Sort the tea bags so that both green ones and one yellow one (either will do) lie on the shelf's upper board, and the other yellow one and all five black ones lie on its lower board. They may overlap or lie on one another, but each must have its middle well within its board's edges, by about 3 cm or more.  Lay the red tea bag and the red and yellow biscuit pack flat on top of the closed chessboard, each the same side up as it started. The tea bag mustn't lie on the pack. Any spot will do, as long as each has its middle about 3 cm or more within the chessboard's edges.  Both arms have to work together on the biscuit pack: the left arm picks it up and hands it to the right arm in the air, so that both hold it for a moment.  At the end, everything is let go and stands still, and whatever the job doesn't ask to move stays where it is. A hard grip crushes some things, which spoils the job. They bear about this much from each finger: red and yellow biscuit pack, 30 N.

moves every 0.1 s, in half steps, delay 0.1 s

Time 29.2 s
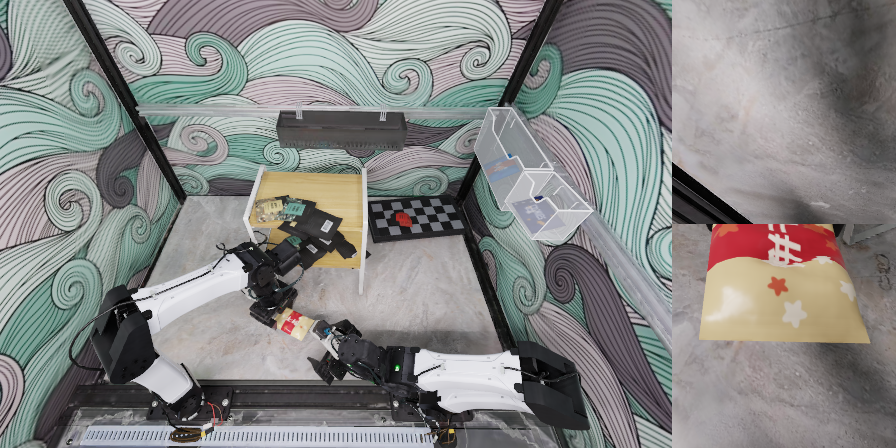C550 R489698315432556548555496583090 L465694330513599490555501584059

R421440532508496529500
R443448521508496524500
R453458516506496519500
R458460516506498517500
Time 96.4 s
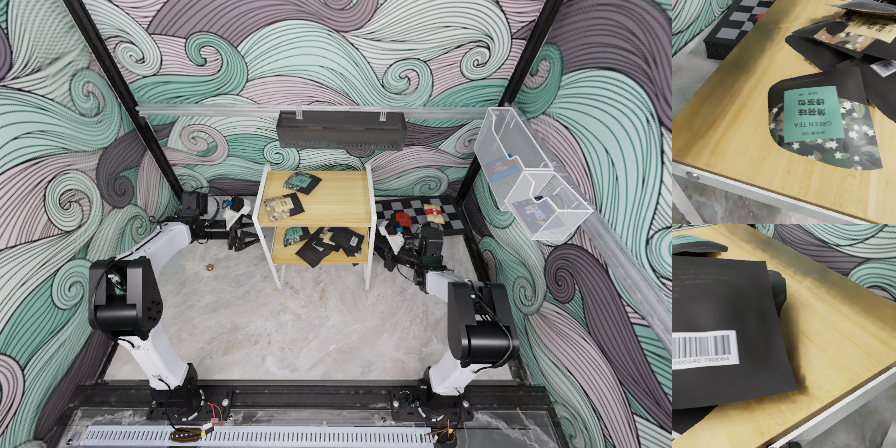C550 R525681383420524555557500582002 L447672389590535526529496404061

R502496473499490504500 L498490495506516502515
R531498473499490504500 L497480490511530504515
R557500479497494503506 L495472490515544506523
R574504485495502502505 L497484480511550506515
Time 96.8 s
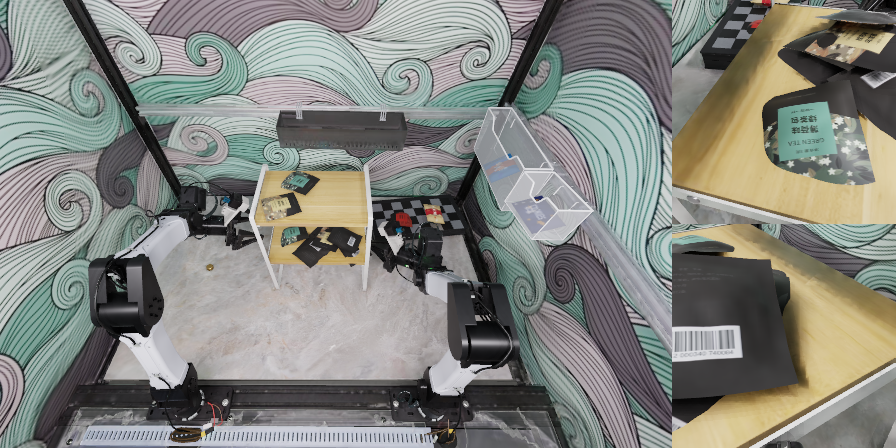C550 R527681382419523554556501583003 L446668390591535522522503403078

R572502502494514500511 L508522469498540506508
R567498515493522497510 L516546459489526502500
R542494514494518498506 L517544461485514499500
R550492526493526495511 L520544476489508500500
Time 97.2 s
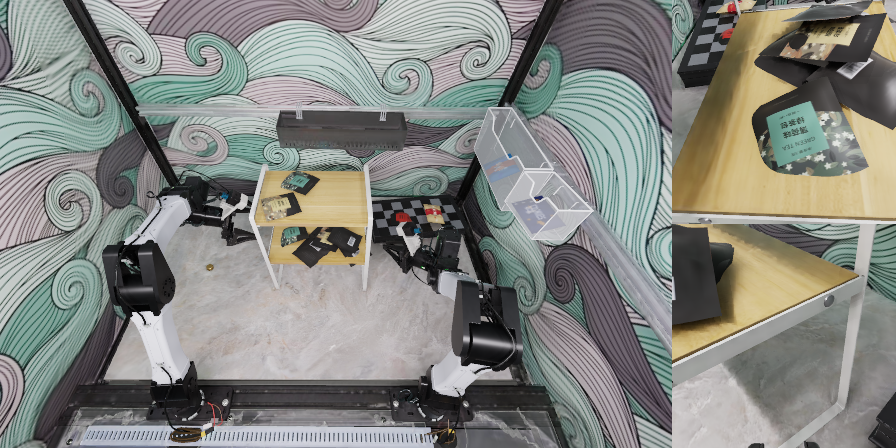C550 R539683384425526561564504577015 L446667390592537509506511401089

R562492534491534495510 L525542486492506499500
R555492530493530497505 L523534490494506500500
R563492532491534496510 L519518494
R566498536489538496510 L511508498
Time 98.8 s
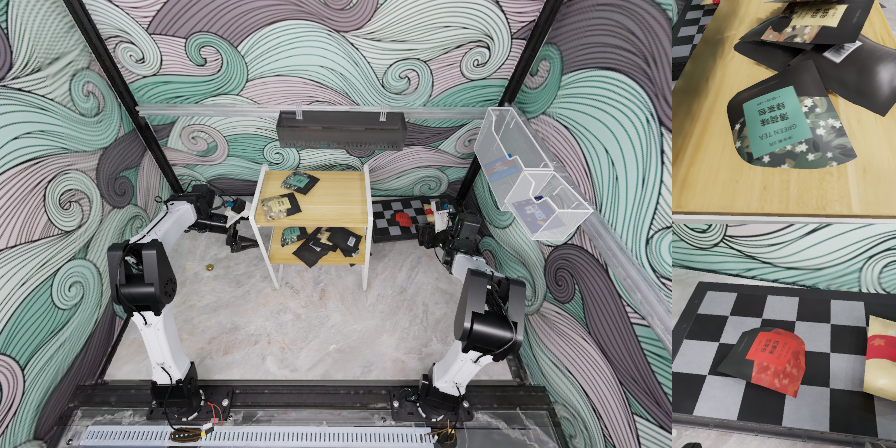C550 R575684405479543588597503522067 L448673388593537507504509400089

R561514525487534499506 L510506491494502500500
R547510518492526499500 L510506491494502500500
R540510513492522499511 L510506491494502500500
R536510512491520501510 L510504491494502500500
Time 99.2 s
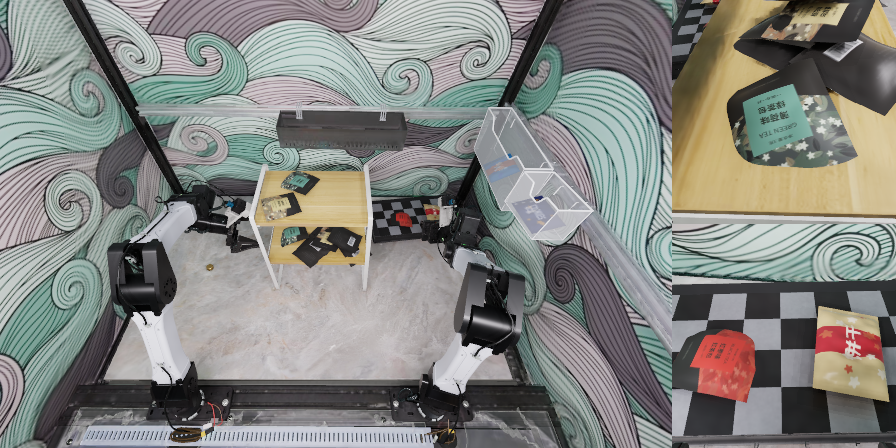C550 R582686409492547588600501508077 L448673388593537507504508400089

R535506515493520502505 L510502491494504500500
R532506512493518502500 L510502491494504500500
R527506508494516500500 L509502493
R525506507494514500500 L509502493
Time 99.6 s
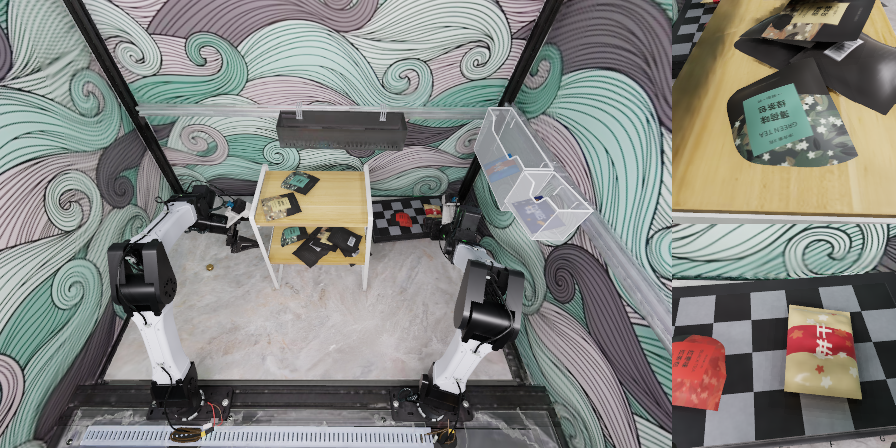C550 R586686411499550587600501500085 L448673388593537507504508400089

R524506509496514500500 L509502493
R524506511495512502500 L509502493
R519506507495510502500 L509502493
R513506505495508502500 L509502493
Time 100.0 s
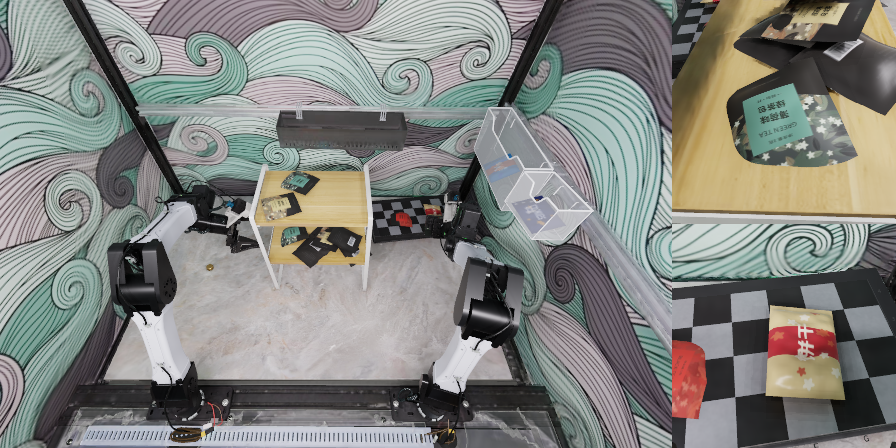C550 R589686412504551586600500495085 L448673388593537507504508400089

R508504501497506501500 L508502495
R506504500 L505502498
R504504501 L502504501
R504504501 L499506502
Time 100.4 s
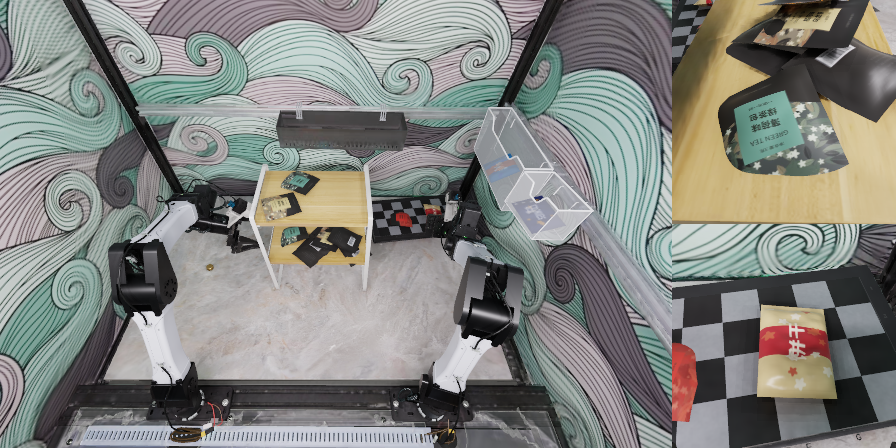C550 R590686412506552585600500493085 L449672387593537505503507400089

R504504501 L499508502
R502504501 L501508503
R502504501 L501508503
R502504501 L500508504
R504504501 L500510504
R502504501 L499508504
R502504501 L500508504
R502502501 L500510504
R502502501 L500510504
L507512505498496499500
L515514506500494500500
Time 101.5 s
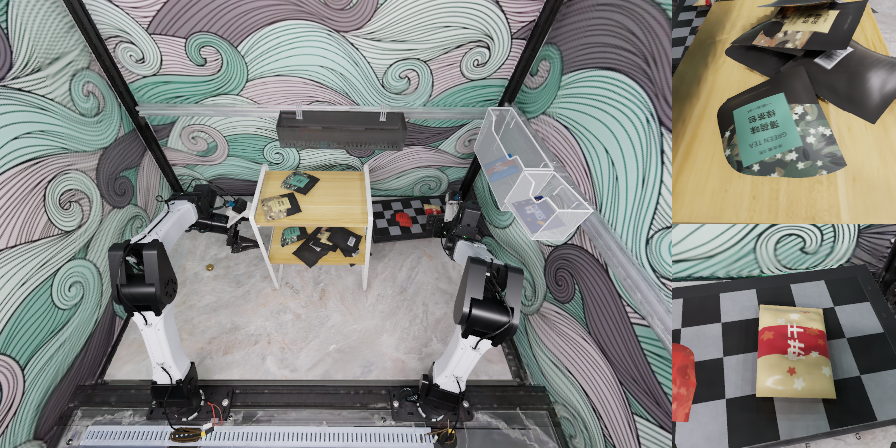C550 R590687412506552585600500493085 L449672387593537505503507400089

L518516505500492500500
R502504501 L519506505504490500500
L516494508508490501500
L515492512508488501500
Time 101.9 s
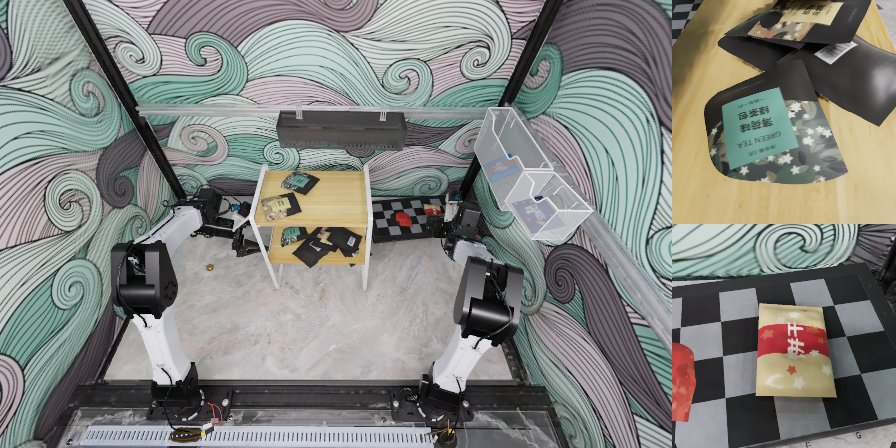C550 R590687412506552585600500493085 L452676386593536506505504400089

L511494515507490503500
L506500513506492502500
L499500513505494504500
L495502507505494504500
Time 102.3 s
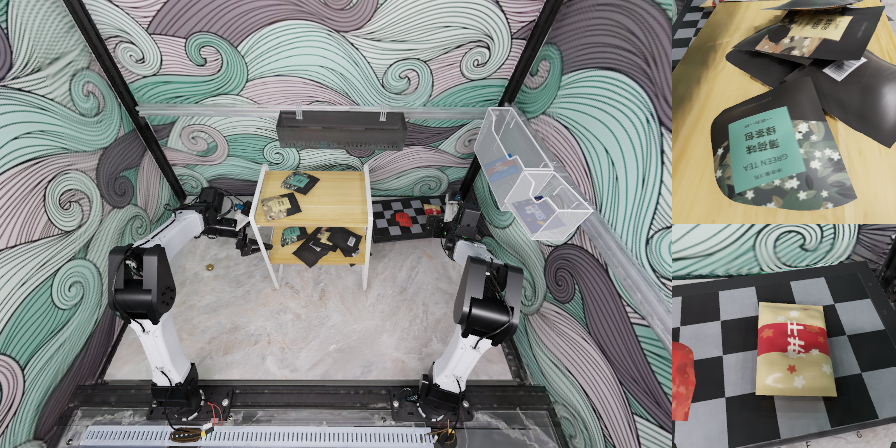C550 R590687412506552585600500492085 L455675387593535509507505400089

L496502505505494504500
L494504504504494506500
L494500504504496506500
L494500504504496506500
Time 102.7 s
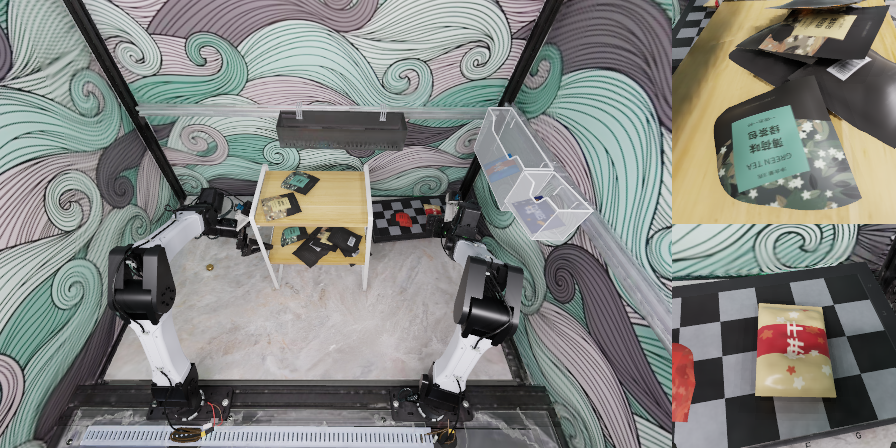C550 R590687412506552585600500492085 L455675387593535509508505400089

L496500505504496506500
L496500505504496506500
L494500504504496506500
L494500504504496506500
L496500505504496506500
L494500504504496506500
L503508503505498504500
L511518504507500505500
L519526505507502505500
L522534504507504505500
L530532505504510506500
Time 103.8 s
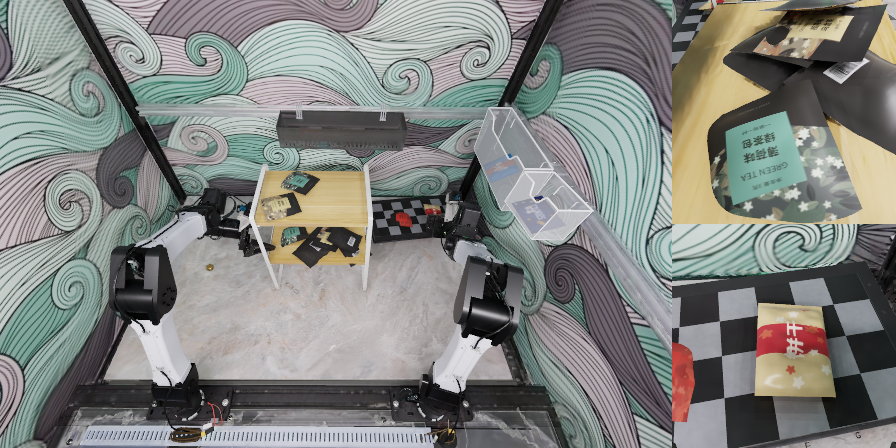C550 R590687412506552585600500492085 L457675387593535508506508400089

L536530507502514505500
L544528508500520504500
L547520505500522504500
L525520507500504506500
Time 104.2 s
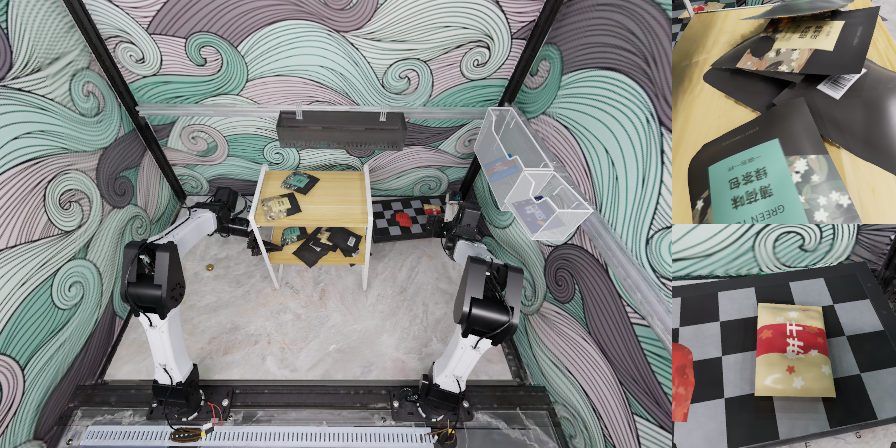C550 R590687412506552585600500492085 L464677387594535501497510400089

L503522510495484509500
L484522515494468511500
L477520526499460515500
L474518539502454516500
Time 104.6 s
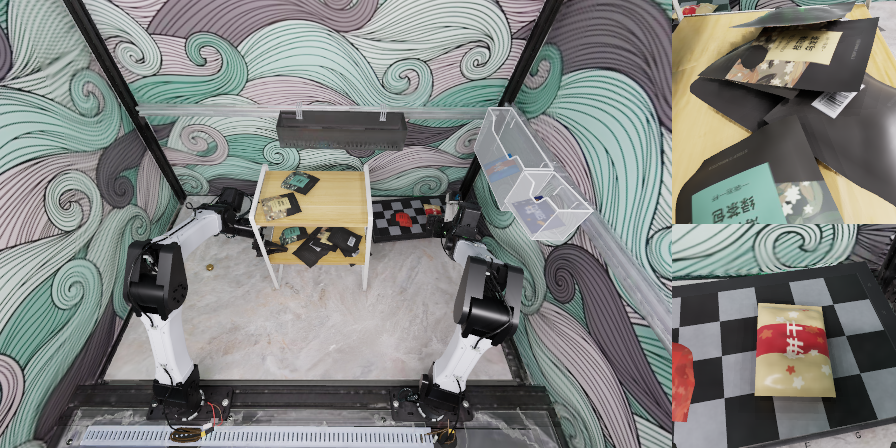C550 R590687412506552585600500492085 L466677386594535502500505400089

L473516548502452516500
L477518545495458518500
L479518543488464519500
L484520537483470521500
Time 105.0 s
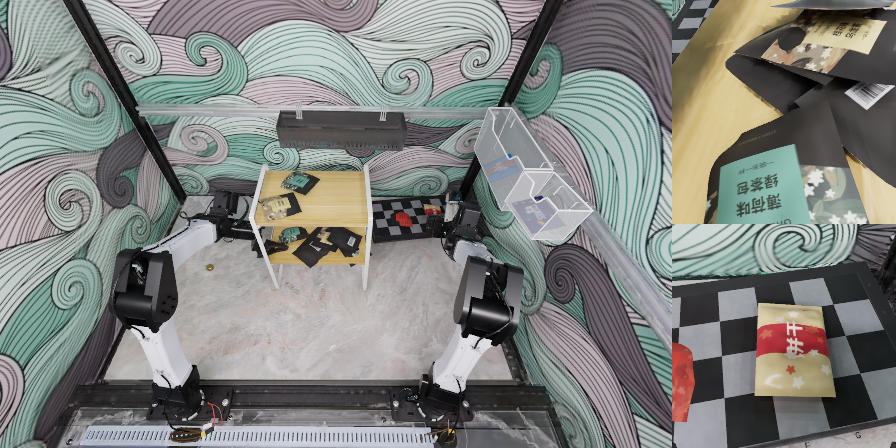C550 R590687412506552585600500492085 L464678388591540515515503401089

L486520531480474524500
L488518525486480520500
L488520519490486515500
L492522514494490511495
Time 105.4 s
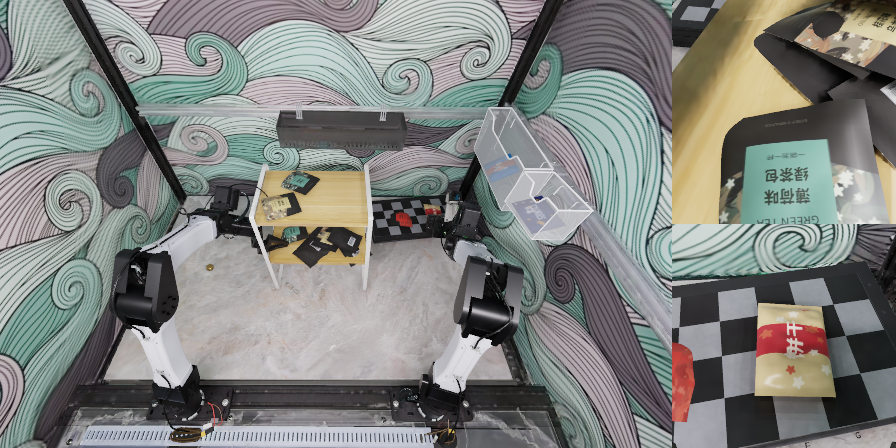C550 R590687412506552585600500492085 L463678391586548519523497403089

L492520514497492507495
L492520514497492507494
L495520513497492507494
L495520513498492506494
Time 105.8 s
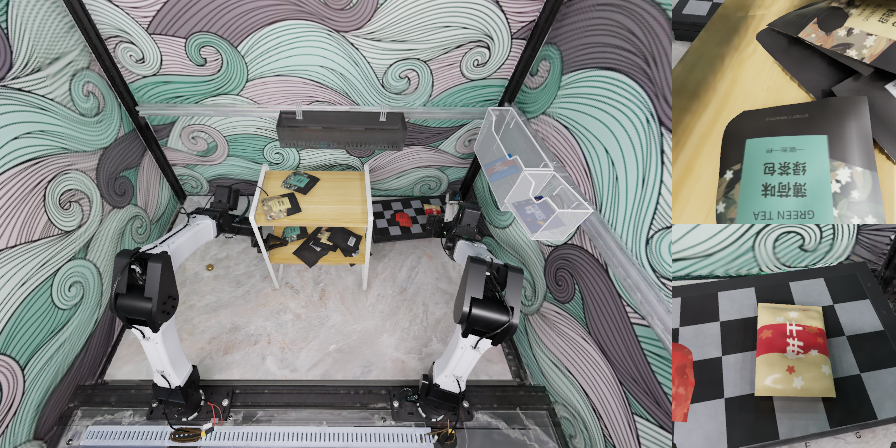C550 R590687412506552585600500492085 L463678391585549520524497403083

L495520513496492505494
L495520513496492505494
L495520513496492505495
L495520513496494505507
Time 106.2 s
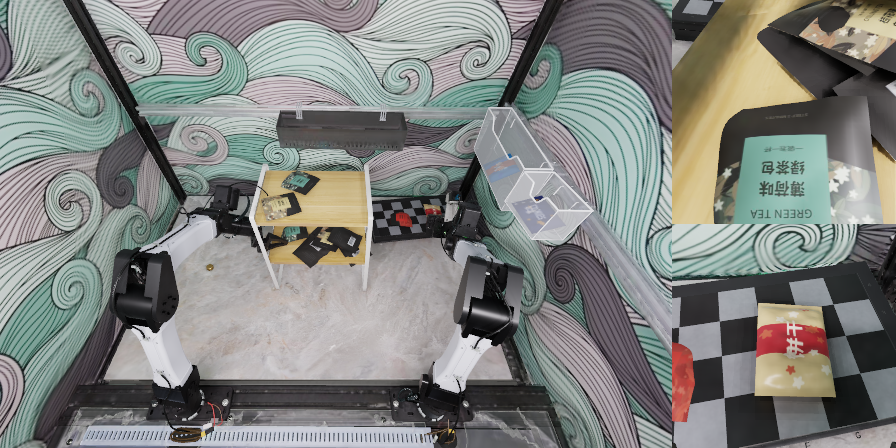C550 R590687412506552585600500492085 L463678391585549520524497403080

L489504511498494499500
L486488510501494492500
L464484505502492484500
L453482499503492480500
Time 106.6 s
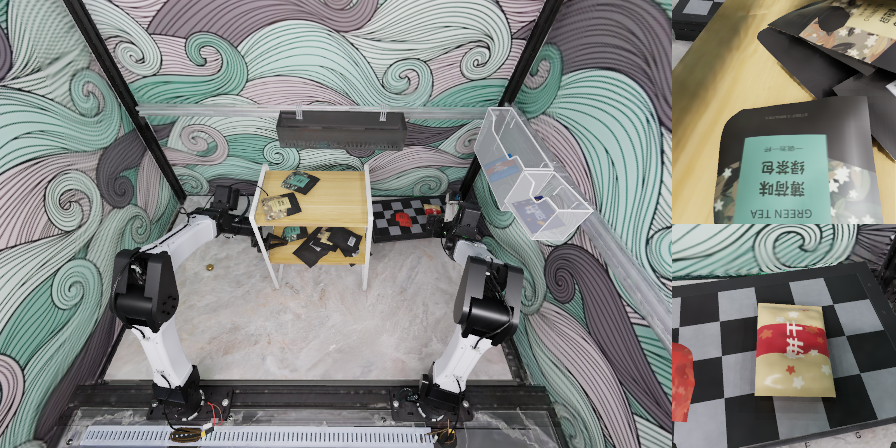C550 R590687412506552585600500492085 L463678391586548520524497403080

L443482498506490479500
L446480496506490485500
L461476496509494488500
L472470496510496491500
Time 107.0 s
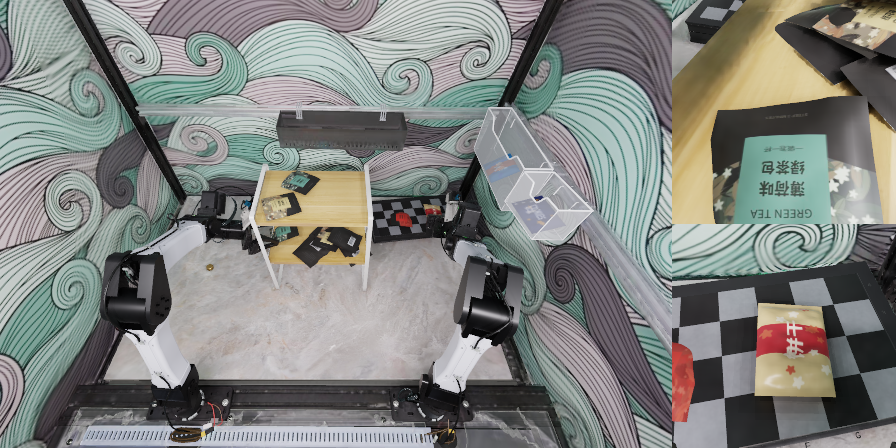C550 R590687412506552585600500492085 L455678391588541523529492405080

L476466495512498492500
L478466496513498494500
L477470498513496494500
L476474495510496495500
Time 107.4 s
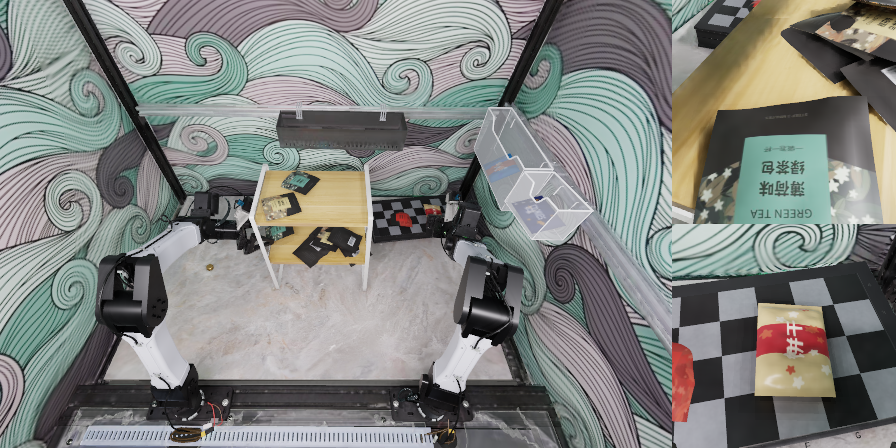C550 R590687412506552585600500492085 L452676390589539525530492405080

L476476495510496495500
L482478497510498495500
L488480498510500497500
L493482497510500497500
